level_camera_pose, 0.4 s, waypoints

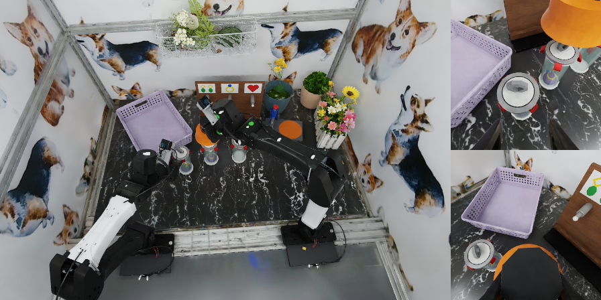R -83 715 550, -60 59 55, 67 -1 74, 45. L -211 798 450, 33 56 76, 92 -1 -39, 47. Camera 977, -2 85 52, 100 2 0
R479679388440559555567499574045 L447699363533556576592499461047

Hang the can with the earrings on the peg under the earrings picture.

R480679388440558556568499573000 L447697365529551581594499466048
